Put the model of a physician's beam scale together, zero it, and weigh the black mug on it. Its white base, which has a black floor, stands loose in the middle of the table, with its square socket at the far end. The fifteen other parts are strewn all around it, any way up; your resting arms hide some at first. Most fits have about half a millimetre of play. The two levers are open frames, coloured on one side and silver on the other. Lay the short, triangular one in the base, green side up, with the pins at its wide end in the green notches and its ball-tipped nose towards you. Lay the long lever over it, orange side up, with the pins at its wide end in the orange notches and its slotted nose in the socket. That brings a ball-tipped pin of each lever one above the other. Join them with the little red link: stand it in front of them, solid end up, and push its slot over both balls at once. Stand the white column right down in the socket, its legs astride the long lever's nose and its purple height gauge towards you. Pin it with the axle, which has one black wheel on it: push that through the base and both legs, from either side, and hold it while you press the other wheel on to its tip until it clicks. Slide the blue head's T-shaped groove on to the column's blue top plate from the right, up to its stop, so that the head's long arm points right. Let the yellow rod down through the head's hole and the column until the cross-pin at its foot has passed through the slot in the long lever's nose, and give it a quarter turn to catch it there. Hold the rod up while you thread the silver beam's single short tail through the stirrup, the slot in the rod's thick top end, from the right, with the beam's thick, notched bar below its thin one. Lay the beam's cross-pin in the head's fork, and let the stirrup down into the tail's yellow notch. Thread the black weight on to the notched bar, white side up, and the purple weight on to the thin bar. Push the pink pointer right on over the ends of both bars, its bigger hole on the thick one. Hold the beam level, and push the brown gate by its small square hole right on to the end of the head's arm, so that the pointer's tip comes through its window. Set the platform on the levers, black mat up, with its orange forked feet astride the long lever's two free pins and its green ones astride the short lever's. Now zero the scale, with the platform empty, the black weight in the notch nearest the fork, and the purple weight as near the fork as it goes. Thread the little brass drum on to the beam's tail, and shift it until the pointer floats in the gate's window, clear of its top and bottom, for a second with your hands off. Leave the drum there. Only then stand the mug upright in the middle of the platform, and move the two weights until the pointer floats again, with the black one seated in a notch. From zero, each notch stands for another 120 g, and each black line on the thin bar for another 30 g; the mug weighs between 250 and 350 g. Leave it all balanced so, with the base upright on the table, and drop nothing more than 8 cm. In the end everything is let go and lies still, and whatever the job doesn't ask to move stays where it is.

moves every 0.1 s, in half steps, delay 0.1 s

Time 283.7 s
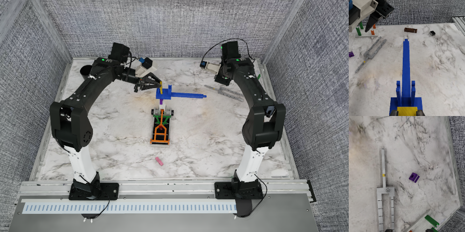C561 R559690414499588547535456583028 L491667389593537495495497400015

R581614496461512484500
R566594491466508488500
R538554489478502492500
R518524491487498494500
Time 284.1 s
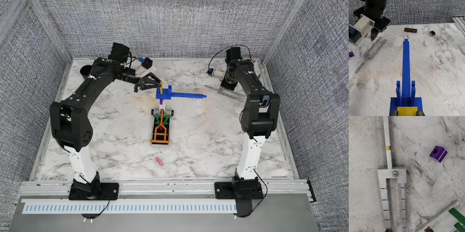C561 R572707416508595531540468586028 L491667389593537495495497400015

R506510491491496497500
R503508491491496497500
R503508491491496497500
R503510491491496497500
